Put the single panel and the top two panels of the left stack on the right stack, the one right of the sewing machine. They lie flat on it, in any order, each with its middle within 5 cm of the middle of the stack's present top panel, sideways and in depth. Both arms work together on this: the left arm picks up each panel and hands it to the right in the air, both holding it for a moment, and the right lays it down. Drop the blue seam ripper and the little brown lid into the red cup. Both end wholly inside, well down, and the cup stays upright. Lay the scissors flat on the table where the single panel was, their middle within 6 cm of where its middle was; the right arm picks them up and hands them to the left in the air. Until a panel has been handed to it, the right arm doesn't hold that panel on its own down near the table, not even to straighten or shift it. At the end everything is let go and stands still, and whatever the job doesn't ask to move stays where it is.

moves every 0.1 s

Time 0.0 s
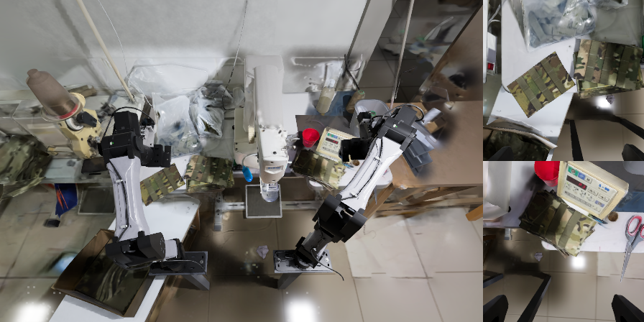C557 R593677367496589545600504503092 L428676365500589545600500498092

L496505499500499497465
L492511499500497493465
L484522498500495486482
L481529497501495481500
L482531498504496478500
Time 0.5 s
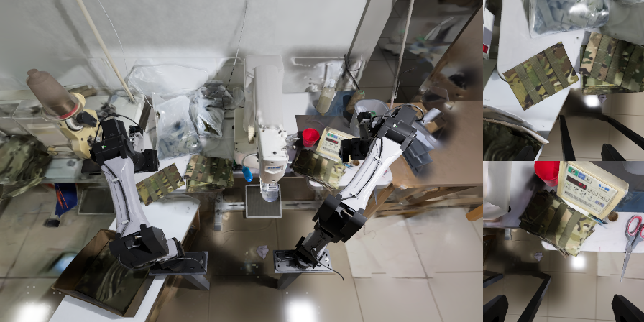C557 R593677367496589545600504503092 L420684363506591542599488511058

L485529499506497476500
L487528501507498475500
L486528502508498475500
L486531502508498475500
L487531500508498475500
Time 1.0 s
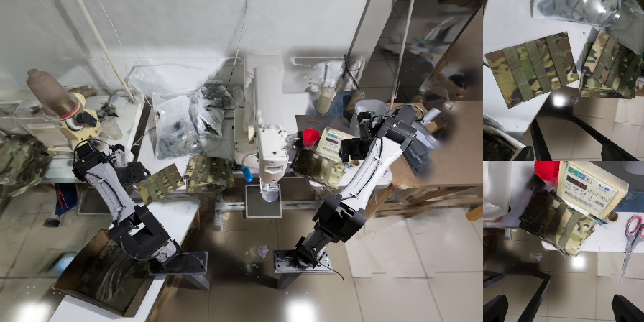C557 R593677367496589545600504503092 L409699360526586545589461524058

L487529499509497475500
L487528498509497475500
L488528497510496475500
L489528497510495474500
L489529496510494474500
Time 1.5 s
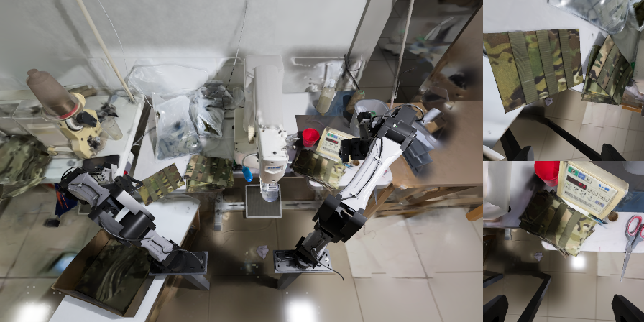C557 R593677367496589545600504503092 L399714357544574551570436531058

L489528496510493474500
L489528495510492475500
L491525495510491477500
L496515497509493482500
L499510499509494484500
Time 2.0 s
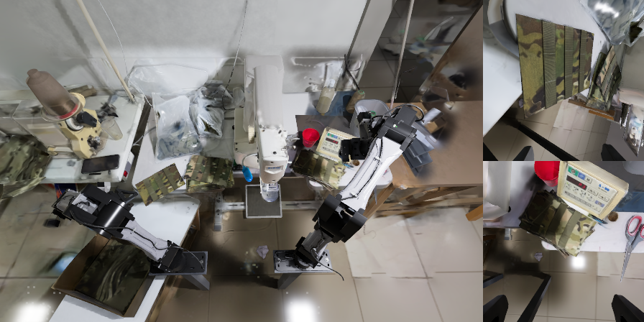C557 R593677367496589545600504503092 L392728353554559559549420535058

L500507500509494485500
L499508499508494485500
L499506499506494486500
L500502500506495487500
L502496502506496490500
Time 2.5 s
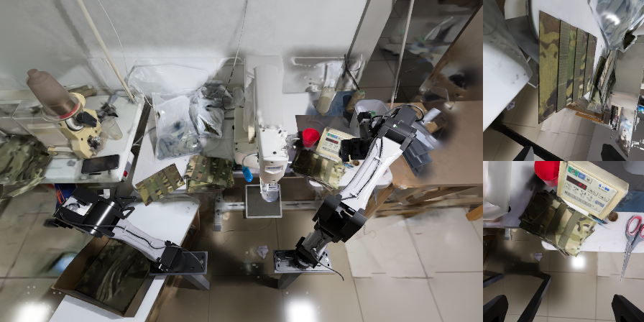C557 R593677367496589545600504503092 L390734352557551564538414534058

L501495502505496490500
L501494502505495491500
L500496501505495490500
L499497501505494489500
L499497501505495489500
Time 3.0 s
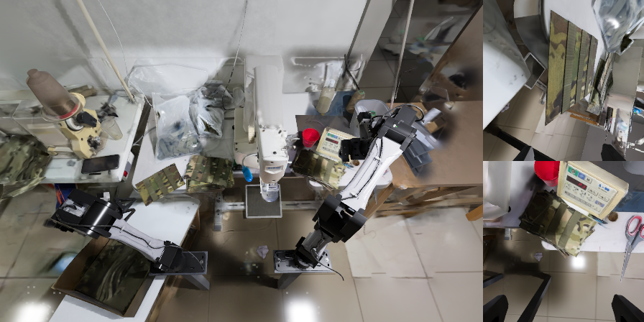C557 R593677367496589545600504503092 L389737351558548566533412534058

L500494502504496491500
L501490503504497493500
L501488503504497493500
L501488503504497493500
L502488503504497493500
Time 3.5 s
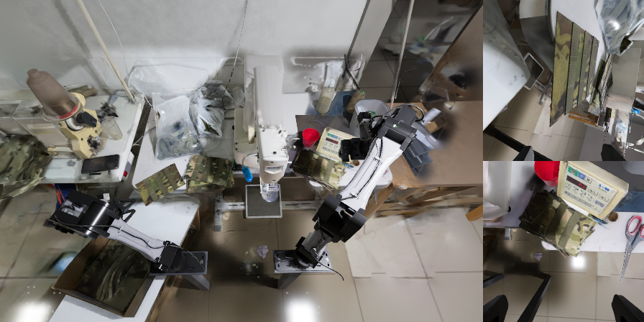C557 R593677367496589545600504503092 L389738351558546567533411533058

L502488503503497493500
L504489502502497492500
L505491501501498493500
L505493500500499494500
L504496499499499495500
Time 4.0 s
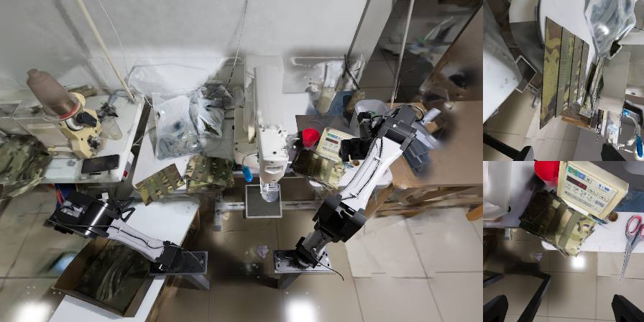C557 R593677367496589545600504503092 L389736352558541570527409531058

L503497499
L502499499
hold
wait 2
R499499500501501500500 L500515504
R498497501502501501500 L501529509
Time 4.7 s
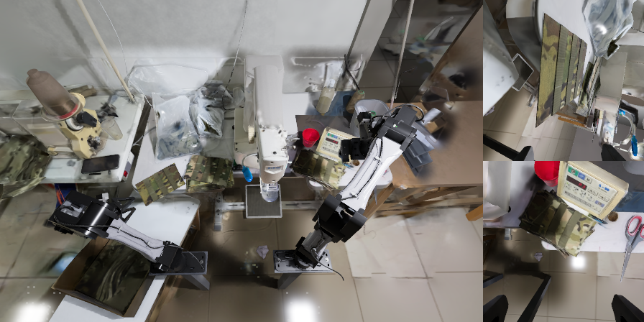C557 R593677367496589545600503503092 L389736352559540570524408532058

R496496501503502501500 L501543514
R496496501502502501500 L500537512
R491490501506505503500 L508529519501500503500
R486483502509507505500 L514520524501500504500
R480476502513509506500 L519515529501500504500
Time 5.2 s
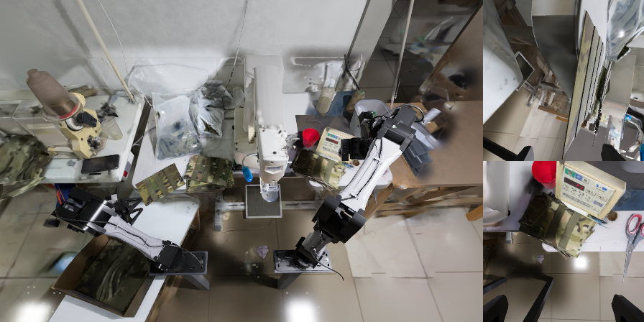C557 R593676368496588547600505498092 L394747357561539569521408534058

R474469503516510507500 L517509531502500505500
R471467502517510509500 L506502524503498506463
R471466503517510511500 L495496516504497508463
R472466502516511512500 L491480511504497508477
R471466501516510513500 L494467508504498507495
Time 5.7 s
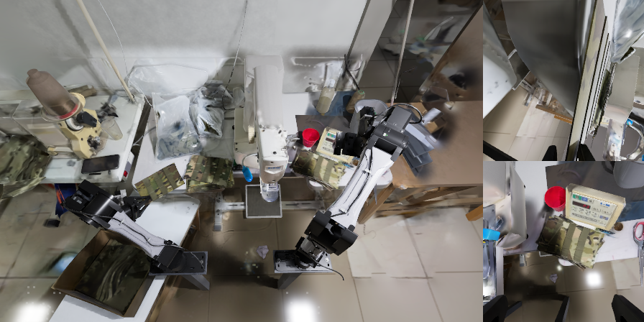C557 R585667368497580561598514486092 L398748363561540568521409534019

R469465499515510514500 L497457509503499507491
R469464497515510515500 L502452509502500505493
R468463495514509516500 L506451510501500502493
R468462494514509516500 L509453512
R466459492514508516463 L510456509500500501491
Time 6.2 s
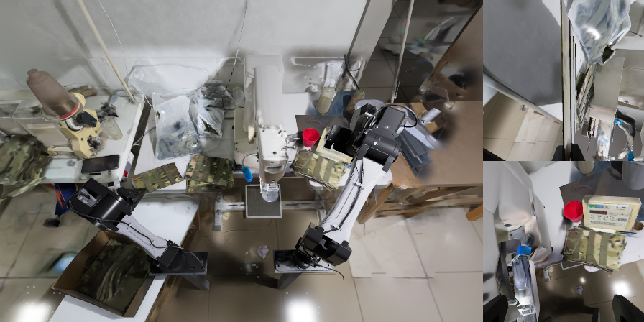C557 R575658367493571570592532476083 L399732366559539571523408531006

R465455491514507516463 L510460505499500501494
R468456490514506515481 L517464499
R470461489512505515500 L524462497497501500500
R471467488510505514500 L531460496498501499500
R472469488508504514500 L536461495497501497498
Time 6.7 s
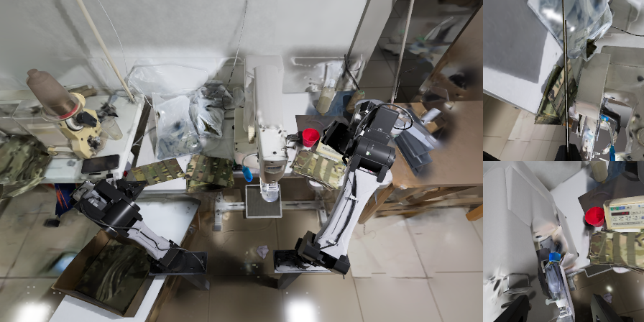C557 R565648365489563577584548474056 L405717366559539570523408532004

R472469486508503513500 L537463494497500495498
R474470485507504513500 L537462496498500495498
R478477486506502510500 L527472497499500496498
R478479485505502510500 L526470499500500495498
R478480484504503511500 L527468500500499494498
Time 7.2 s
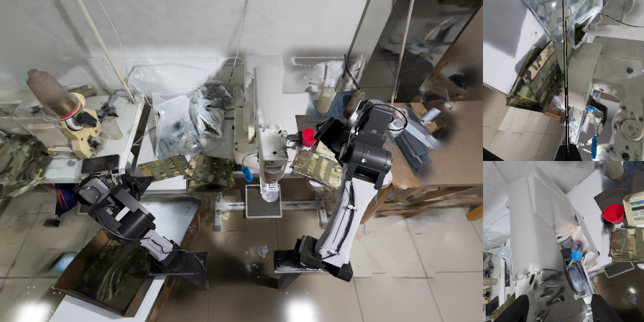C557 R557641363483557581576560474056 L415706364562539568518409536004

R475477483504503512500 L531460501501500495498
R483480484504504509500 L525465501503500497498
R485482483503504509500 L523464502503499496498
R484483483503505510500 L521462503503499496498
R480482483503504511500 L525455505504500497498
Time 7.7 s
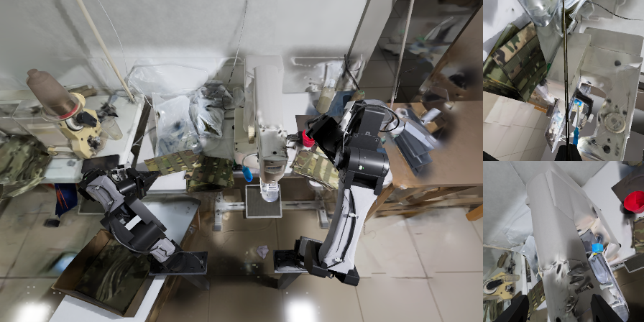C557 R549636361475553581568569476056 L424696364565537567513408538003

R486484484503505508500 L519460504505500498498
R488482485504506508500 L519458505505500498498
R487481486504506509500 L520457506505500497498
R483480486504505511500 L524450507506501497498
R491480489505506509500 L518457506507501500498
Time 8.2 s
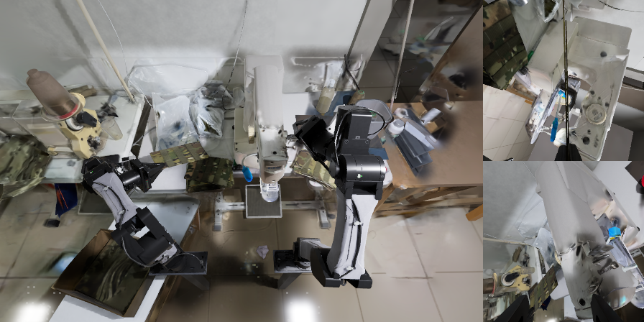C557 R540634358469552580560576474056 L433683365568534566507408540003

R492479490505507509500 L516456507509501500498
R490478491506507510500 L517455508509501500498
R484476490506506511500 L521449509510502500498
R493478493507507509500 L516454508511501502498
R495477495507509510500 L516452508512501501498
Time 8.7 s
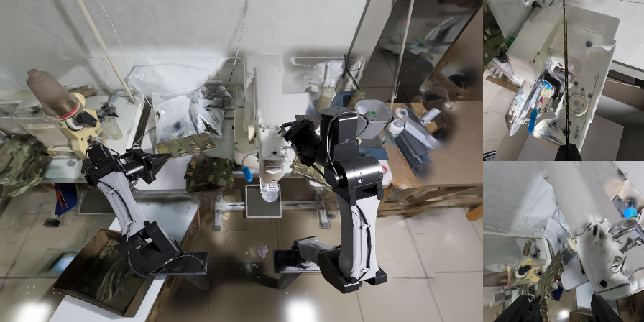C557 R532633355464551578553580472056 L440671366570530565502409541003

R494477496507509512500 L518452508511501500498
R487477495507507513500 L522446509512503500498
R494479498507507511500 L517451507513502502498
R495482500506508512500 L518450506514502501498
R492485501504508513500 L521449505513502500498
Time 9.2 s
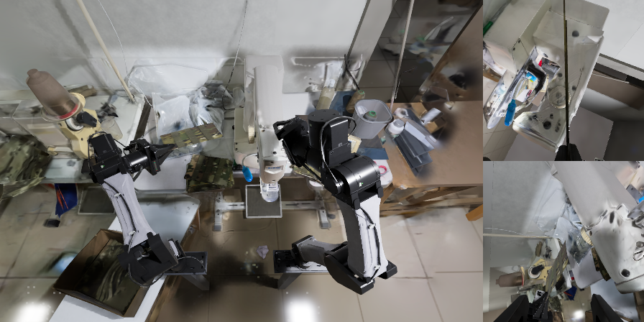C557 R525631354461547579544585472056 L447661368573526563496409541003

R485485500504506514500 L527443504514503500498
R491484501504507512500 L520449503515502502498
R492486504504508512500 L521450502515501502498
R489487505504508513500 L525451501514501501498
R483490505503506515500 L532447500515503500498
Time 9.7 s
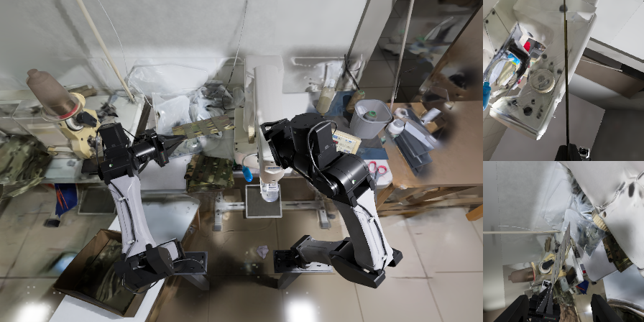C557 R516631353456544578535589470056 L458651369580520557492410543003

R490487505503506513500 L522451500516500501498
R492485506504507514500 L523454497517499500498
R489485506504507514500 L528457494516500498498
R482490506503505515500 L538457490516502497498
R484490506502505514500 L535464489515501495498
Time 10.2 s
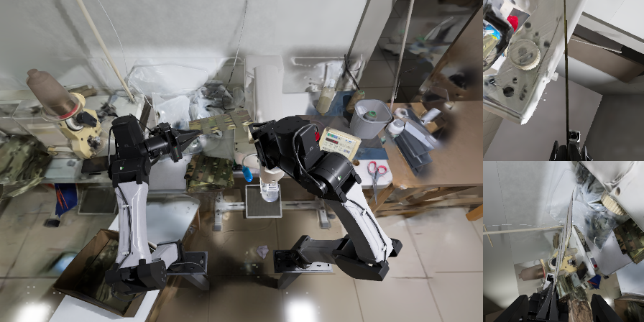C557 R508633354453541578525591467056 L472642365586514549491410542003

R488489507503505513500 L530471492513499495498
R489489514504505511500 L515475498513496496498
R489493521504505508500 L505474502514494497498
R491494522504505506500 L497475503515493499498
R491494521504504506500 L497476502516494499498
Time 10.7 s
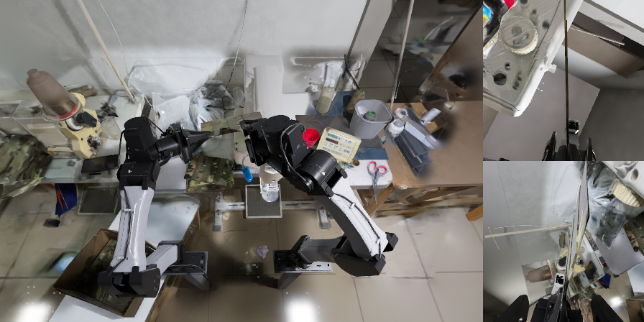C557 R502634359452538579519592467056 L478641363588512546489411544003

R493494519503503505500 L497476501516494500498
R495493516503502505500 L497476500516495500498
R494492514503501505500 L497476500515496500498
R494493511503500505500 L499480500514497500498
R494493509503500505500 L499485502511498500498
